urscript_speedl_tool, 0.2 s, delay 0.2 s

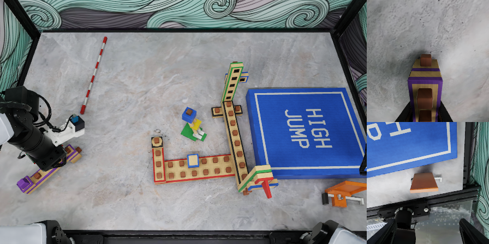R 421 528 147, 6 100 -4, 98 -6 -18, 82. L -343 670 227, 2 100 1, 73 -1 -68, 31. Camera 717, 0 89 45, 100 0 0

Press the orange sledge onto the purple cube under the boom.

speedl(in_tool([0.000, 0.000, 0.069, 0.00, -0.01, 0.01]), a=5) # right
rq_move(31) # right
speedl(in_tool([0.000, 0.000, 0.000, 0.00, 0.00, 0.00]), a=5) # left
rq_move(206) # left
